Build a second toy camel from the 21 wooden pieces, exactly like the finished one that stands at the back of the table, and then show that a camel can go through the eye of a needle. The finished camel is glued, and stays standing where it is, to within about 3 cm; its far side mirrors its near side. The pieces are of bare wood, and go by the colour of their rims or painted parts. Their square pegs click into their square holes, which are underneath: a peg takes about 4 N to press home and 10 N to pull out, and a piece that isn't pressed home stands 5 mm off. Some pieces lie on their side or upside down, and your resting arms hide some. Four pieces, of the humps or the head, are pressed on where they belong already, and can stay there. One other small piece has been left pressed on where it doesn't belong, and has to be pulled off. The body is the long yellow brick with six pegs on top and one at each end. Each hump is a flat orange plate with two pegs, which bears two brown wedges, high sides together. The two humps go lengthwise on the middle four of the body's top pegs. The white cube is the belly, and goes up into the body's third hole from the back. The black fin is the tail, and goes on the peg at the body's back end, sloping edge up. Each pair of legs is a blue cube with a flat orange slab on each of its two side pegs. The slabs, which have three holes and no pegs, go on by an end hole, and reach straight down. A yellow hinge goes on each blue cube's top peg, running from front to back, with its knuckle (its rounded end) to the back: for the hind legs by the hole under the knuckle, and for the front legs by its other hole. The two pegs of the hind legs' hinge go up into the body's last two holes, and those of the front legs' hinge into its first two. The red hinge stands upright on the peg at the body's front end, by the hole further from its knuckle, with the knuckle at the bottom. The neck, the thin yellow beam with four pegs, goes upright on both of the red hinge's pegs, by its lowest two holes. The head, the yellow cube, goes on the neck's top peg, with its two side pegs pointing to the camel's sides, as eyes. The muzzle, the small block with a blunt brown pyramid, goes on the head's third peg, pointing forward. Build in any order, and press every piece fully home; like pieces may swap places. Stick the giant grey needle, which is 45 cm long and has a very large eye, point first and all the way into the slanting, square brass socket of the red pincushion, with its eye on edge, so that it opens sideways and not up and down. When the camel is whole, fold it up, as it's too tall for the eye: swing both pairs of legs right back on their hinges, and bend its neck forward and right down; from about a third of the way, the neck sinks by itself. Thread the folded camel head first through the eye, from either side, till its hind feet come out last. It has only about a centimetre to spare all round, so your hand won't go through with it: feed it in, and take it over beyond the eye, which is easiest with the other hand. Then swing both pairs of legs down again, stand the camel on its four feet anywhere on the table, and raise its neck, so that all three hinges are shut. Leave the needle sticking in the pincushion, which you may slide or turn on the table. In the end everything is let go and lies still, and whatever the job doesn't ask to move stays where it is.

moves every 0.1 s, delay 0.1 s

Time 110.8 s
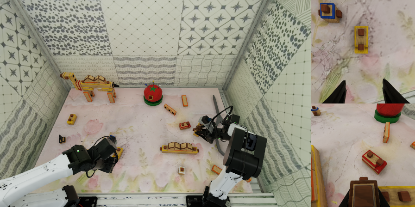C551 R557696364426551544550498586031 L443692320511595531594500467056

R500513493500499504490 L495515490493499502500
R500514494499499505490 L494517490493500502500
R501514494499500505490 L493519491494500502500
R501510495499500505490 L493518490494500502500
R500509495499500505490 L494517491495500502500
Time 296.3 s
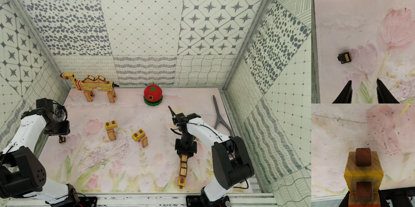C551 R534699327497597475598498481031 L376685359493597523599504512038

R499504505 L472511497483485494500
R499504505 L478510497485488495500
R499504505 L481514494486489494500
R500504505 L485516491486490494500
R500504505 L485516493486490494500
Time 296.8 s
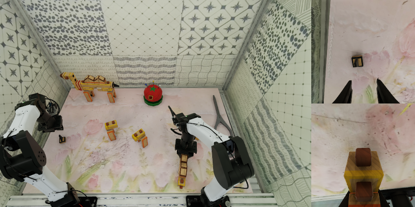C551 R534699327497597475598498481031 L367687362496599513597501524038

R499504505 L490519493488492495500
R499504505 L496519491489495496500
R499504505 L499519489490496496500
R500504505 L499519489491496497500
R499504505 L499518490491497497500
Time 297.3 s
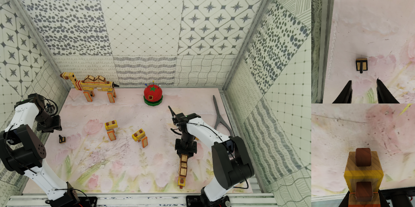C551 R534699327497597475598498481031 L364692363498600508596500529038

R499504505 L499518489491497497500
R499504505 L500520489491497497500
R499504505 L500521489491497497500
R500504505 L500520489492497497500
R499504505 L500518489492497497500
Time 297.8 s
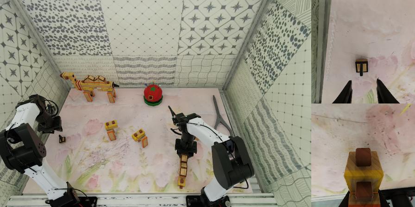C551 R534699327497597475598498481031 L364694363499600507596499530038

R499504505 L500516488492498497500
R499504505 L500514489492498498500
R500504505 L501514489492498497500
R500504505 L501514488492498497500
R499504505 L501514488492498497500
R499504505 L501514488492498497500
R499504505 L501513488492498497500
R499504505 L501513488492498497500
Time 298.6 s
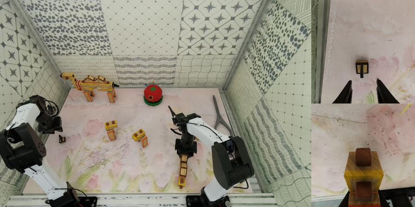C551 R534699327497597475598498481031 L363695363499600506595499530038

R499504505 L502511489493498498500
R500504505 L502509491494498498500
R500504505 L502508491494498499500
R499504505 L501507492495498499500
R499504505 L501507492495499499500
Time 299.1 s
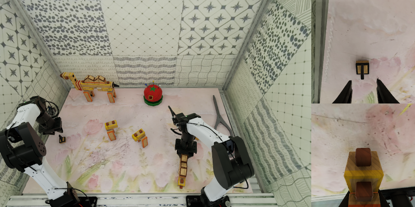C551 R534699327497597475598498481031 L363696362499600505595499531038

R499504505 L502507492495499498500
R500504505 L502507492495499498500
R499504505 L502506492495499499500
R499504505 L501506492495499499500
R499504505 L501506492495499499500
R500504505 L502506492495499499500
R500504505 L501506492495499499500
R499504505 L501506492495499498500
R499504505 L502506492495499498500
R499504505 L501506492495499499500
R500504505 L501506493495499499500
R499504505 L500512494496499499500
R499504505 L500518496497499499500
R499504505 L500518496497499499500
R500504505 L499518495497499499500
R500504505 L499517495496499499500
R499504505 L500518493495499499500
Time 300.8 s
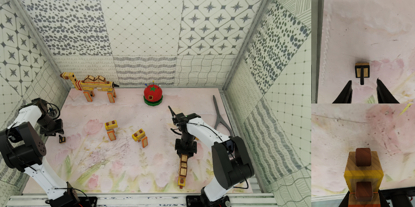C551 R534699327497597475598498481031 L363700362499600505595499531038

R499504505 L500518492495499498500
R499504505 L500517492495499498500
R499504505 L500517492494498499500
R500504505 L500517492494498499500
R500504505 L500514492494499499500
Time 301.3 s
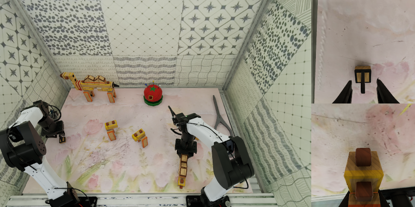C551 R534699327497597475598498481031 L363704361500600504595499531038

R499504505 L501511492495499498500
R499504505 L501509493495499499500
R499504505 L501508492495499499500
R500504505 L501508492495499499500
R499504505 L501508492495499498500
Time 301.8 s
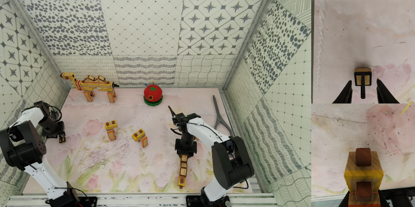C551 R534699327497597475598498481031 L363705362500600504595499531038

R499504505 L501508492495499498500
R499504505 L501508492495499499500
R500504505 L501507492495499499500
R500504505 L501507492495499499500
R499504505 L501507492495499499500
R499504505 L501507492495499499500
R499504505 L501507492495499498500
R499504505 L501507492495499498500
R499504505 L501507492495499498500
R499504505 L501507492495499499500
R500504505 L501507492495499499500
R500504505 L501506493496499499500
R500504505 L501505494496499499500
R499504505 L501505494496499499500
R499504505 L501505494496499499500
R499504505 L501505494496499499500
R499504505 L501505494496499499500
R499504505 L501504494497499499500
R499504505 L501502495
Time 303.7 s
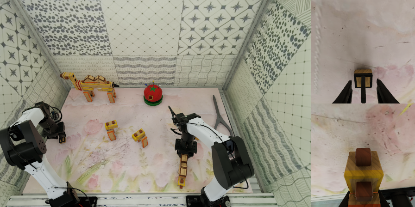C551 R534699327497597475598498481031 L363707361501600502595499532038

R500504505 L500500497
R500504505 L500500497
R500494503 L500500497499500500463
R501485500 L500500497499500500463
R499473502506502501490 L501492498499500500485
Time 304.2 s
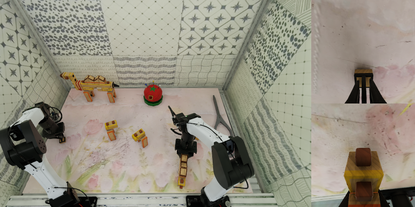C551 R534699327497597475598498481031 L363707361501600501595499532005

R497461503509504503490 L501484498
R493453504513508505490 L505473498501499499500
R491450503514512506490 L508463500504499498500
R488451504515514508490 L523455497509497494496
R486452506515516510490 L536449495514496491496
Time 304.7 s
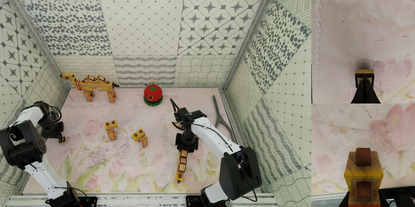C551 R532687332492599492597506475031 L365702359503600500594497533005

R486458508514515510490 L542452495516496489496
R486464508513513511490 L542462493513497488496
R486469508512511511490 L541472495511498487496
R486470509512511511490 L540476496510498487496
R484468512514511513490 L543473495511498485496
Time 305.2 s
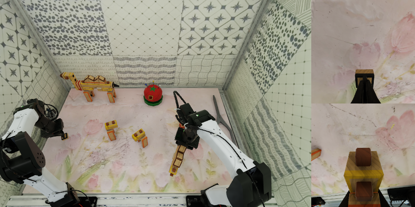C551 R529677334484598508591517463031 L376689356514598515591481537005

R483466513515511514490 L546468494512499484496
R482464514516511515490 L547466494512499483496
R482466514516511516490 L549466493511500482496
R482467514516511517490 L550467492511500481496
R482469514516511517490 L550468491510500480496
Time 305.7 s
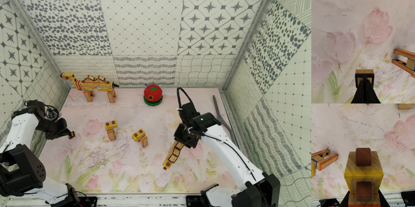C551 R526670338476594524584532456031 L391680353530592527585462537005

R482473513515510518490 L550468490509501480496
R482476512514510518490 L550467491508501479496
R483476513514509518490 L549468491508502479496
R482473515515509519490 L550468490507503479496
R481470516516508521490 L550468489506503478496
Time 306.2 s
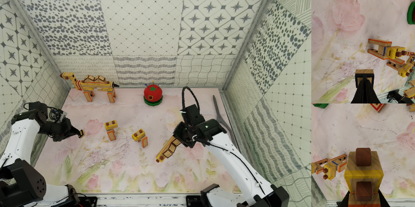C551 R523666341468587538573548452031 L406671350549581533574442534005

R480469516516508521490 L549468489506504479496
R480468516517507522490 L548467488505504478496
R479467517517507523490 L548466488504505478496
R480466517517506523490 L546467489504505478496
R480464518517506524490 L547467488503506478496
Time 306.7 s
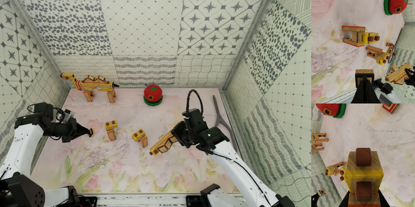C551 R519664344459576551559564451031 L422662346567567532560426530005

R479463518518505525490 L547466489503507478496
R480463516518505524490 L544466490503507480496
R479462516519504526490 L544465491503507480496
R478460517520504528490 L545465490502508479496
R481460516519503525490 L537470492503507482496
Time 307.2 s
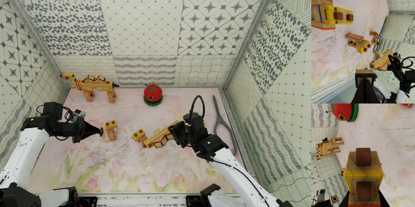C551 R515664348451562561542579454031 L438654342581553525546416529005

R480459516520503527490 L536470494502507483496
R480457517521502530490 L537470495502508484496
R483457513519501526490 L529473495503507487496
R483457513519501526490 L524478498505505489496
R482455515521501527490 L521483501505503492496
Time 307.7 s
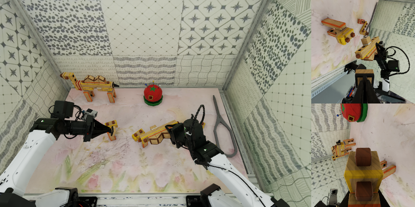C551 R512665351444546569523588459031 L449649341589542518535411530005

R481461514521500528490 L519486502506503494496
R480465513519499528490 L518486502507503495496
R480460511519499527490 L510487503507501496496
R480452509521499527490 L507490502506501497496
R480447505521499524490 L504490500506501497496
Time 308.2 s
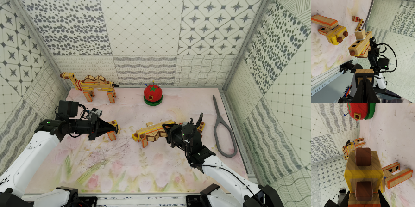C551 R506669355438530573505594465031 L454649342591538517532410530005

R483446503519500521490 L504490499507502498496
R486448501517501518490 L504491498507502498496
R491452502515502516490 L504490498507502498496
R493458501513502513490 L504490498507502498496
R494462499511502511490 L504490497506502498496
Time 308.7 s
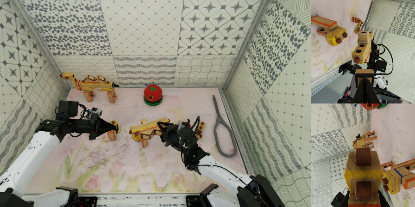C551 R501664356435518574495596473031 L454648343591538518532410530005

R493462498511501511490 L504491497506502498496
R493463498510501510490 L504491497506502498496
R495463500510501510490 L504491497507502498496
R497463500510501510490 L504490497507503498496
R498463501510501510490 L504490497507503498496
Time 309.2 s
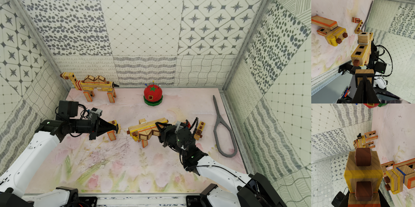C551 R499664355436517575495596473031 L454649343591538518531410531005

R498463501510500510490 L504489496507503499496
R498463501510500510490 L504489497507503499496
R498463501510500510490 L504489497507503498496
R498463501510500510490 L504489497507503498496
R498463501510500510490 L504489497507503498496
R498463501510500510490 L504489496507503498496
R498463501510500510490 L504489496507503499496
R498464500510500510490 L503490497507502499496
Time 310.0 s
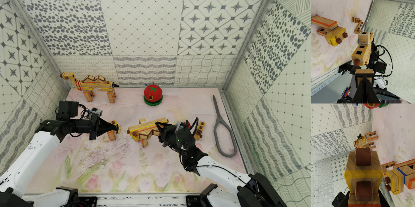C551 R499663355436516575493596474031 L454649343591538518531410531005

R498467500509500509490 L503490497507502499496
R499471500508500507490 L502490497507502498496
R499476500507500506490 L502490497507502499496
R499478500506500505490 L502490497507502499496
R499479500506500505490 L502490497506502499496
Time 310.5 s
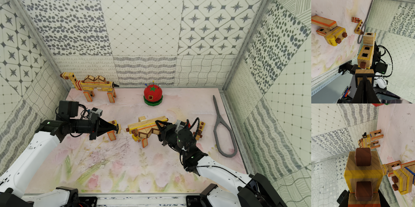C551 R499660355436511576489597477031 L454649343591538518531410530005

R499480500506500504490 L502490497506502499496
R499480500506500504490 L502490497506502499496
R500480500506500504490 L502490497506502499496
R499480500506499504490 L502491497506502499496
R499480500506499504490 L502491498506502499496
R499480500506499504490 L502492499505501499496
R499480500506500504490 L502494500504501499496
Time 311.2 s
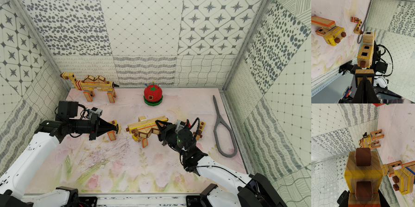C551 R499660355436511576489597477031 L454648342591537518532409528005

R500480500506500504490 L502494500503501499496
R500482500505500504490 L501494500503501499496
R500483500505499503490 L501494500503501499496
R499485500504499503490 L501494500503501499496
R499485500504500503490 L501494500503501499496
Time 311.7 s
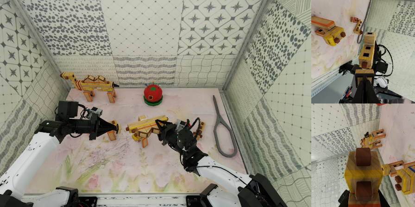C551 R499659355436509576488597478031 L455648342591537518532409527005

R499485500504500503490 L501494500503501499496
R500486501504500503490 L504497501502501499496
R499486500504499503490 L505499502501502498496
R499487500504499503490 L507502502499502498496
R500487500503500502490 L505503502
R500488500503500502490 L506505503497501499496
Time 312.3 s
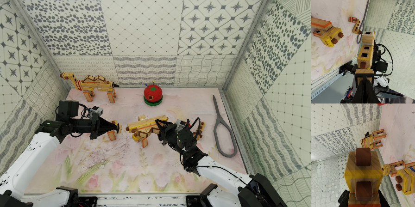C551 R499658355436509576488597479031 L456647342592536518531408524005

R500489500503500502490 L507507504496502498496
R499490500503499502490 L507508504496502498496
R499490500 L506507503496501498496
R499490500 L505506502496501499496
R500490501 L503507501496501499496
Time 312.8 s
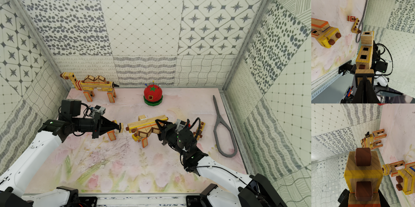C551 R499658355436508576488597479031 L458647343592535516531408523005

R500490501 L502508501496500499496
R499491500 L502507501496500499496
R499491500 L501507501496500499496
R499491500 L501508500496500499496
R499491500 L501508499495500500496
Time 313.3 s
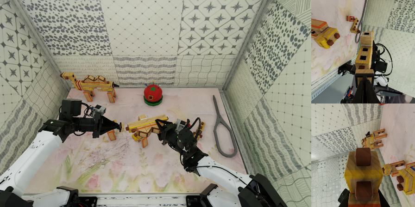C551 R499658355436508576487597480031 L458646343593534516530407523005

R499492499 L501508499495500500496
R499492500 L501508499495500500496
R499492500 L501508499495500500496
R499492500 L501508499495500500496
R499492500 L501509499495500500496
R499492500 L501508499495500500496
R499492499 L501508499495500500496
R499494499 L501508500496500500496
R499496500 L501508500496500500496
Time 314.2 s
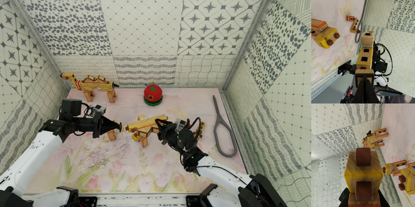C551 R498656355435506576487597481031 L458646343593534516530408523005

R500497500 L501508500496500500496
R500497500 L501508500496500500496
R500498500 L501508500496500500496
R500498500 L501508500496500500496
R500498500 L501508500496500500496
R500498500 L500507500497500500496
R500498500 L500504500
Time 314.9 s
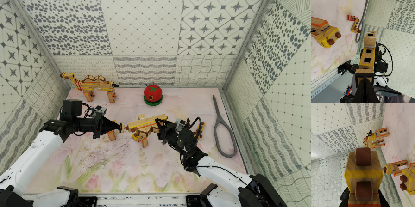C551 R498656355435506576486597481031 L458648343592535515530408526005

R500498500
R500498500
hold
hold
hold
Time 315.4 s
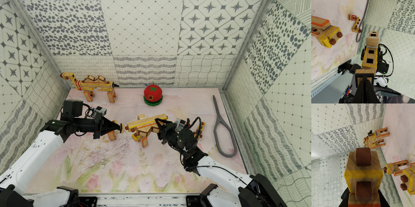C551 R498655355435505576486597481031 L458649343593535515530408526005

hold
L500498499
L500495498501500501496
R500500500 L500492498
R500499500 L499490497
L499488497502499502496
L499488498503499502496
L499490498503499502496
R500503500 L499491499503499502496
R500503500 L498491499503499502496
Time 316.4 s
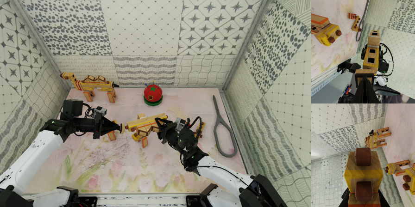C551 R498654355435504576486597482031 L459648342593535514531409527005

R500503500 L498491500503499502496
R501503500 L498492500504499501496
R501503500 L498492500504499501496
R500503500 L498493500504499502496
R500503500 L498493500504499502496
R500504500 L498493500504499501496
R500503500 L498493500504499501496
R500503500 L498493500503499501496
R500504500 L498493500503499501496
R500503500 L499493500504499501496
R500503500 L498493500504499501496
R500504500 L498493500504499501496
R500503500 L498493500503499501496
R500503500 L498493500503499501496
R500503500 L498493500504499501496
R500504500 L498493500504499501496
R500503500 L498493500504499501496
R500503500 L498493500504499501496
R500503500 L498493500504499501496
R500503500 L499493500503499501496
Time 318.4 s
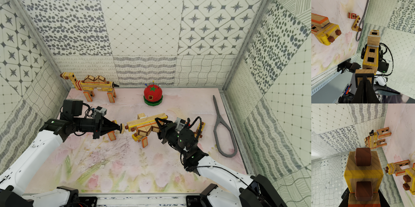C551 R498654355435504576486597482031 L459647342593535514531409527005

R500503500 L499494501503499501496
R500503500 L499496501
R500502500 L499498501
R500502500 L499498501
L499498501
L499498501
L499498501
L500496500
L500495500501499502496
